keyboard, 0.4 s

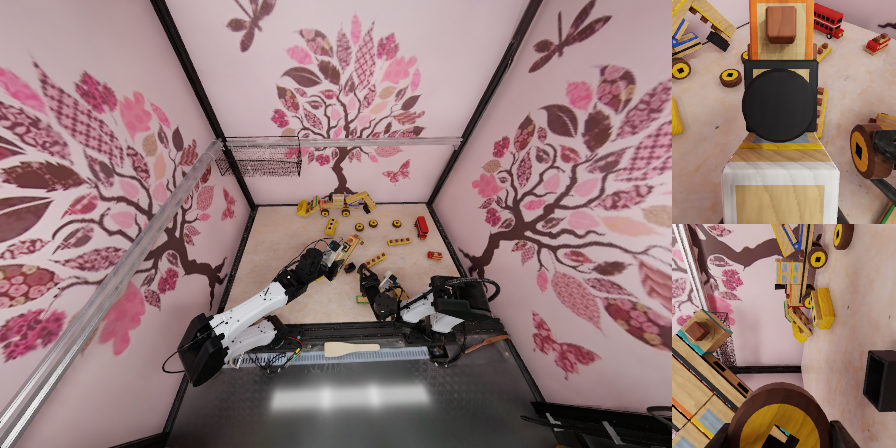R 115 733 357, -30 5 95, 4 100 -4, 51. L 12 677 382, 63 45 63, 70 1 -71, 31. Camera 871, 0 77 64, 100 0 0

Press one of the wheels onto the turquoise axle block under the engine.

R> a6 f6 w3 x41 L> d1 f9 s1 x31
